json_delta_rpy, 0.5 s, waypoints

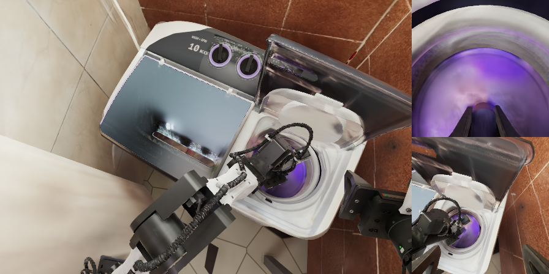R 275 -217 685, 76 -1 -65, -2 -100 0, 94. L 353 -122 345, 26 -50 -82, -88 -47 0, 25. Camera 186 25 1102, 29 11 -95, 15 -99 -7

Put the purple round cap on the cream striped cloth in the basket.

{"right": {"position": {"x": -0.3, "y": 0.0, "z": -0.3}, "rotation": {"roll": 0.0, "pitch": 0.1, "yaw": 0.0}}, "left": {"position": {"x": 1.8, "y": -1.6, "z": 1.2}, "rotation": {"roll": -0.6, "pitch": -0.7, "yaw": 0.0}, "grip": 0.00}}
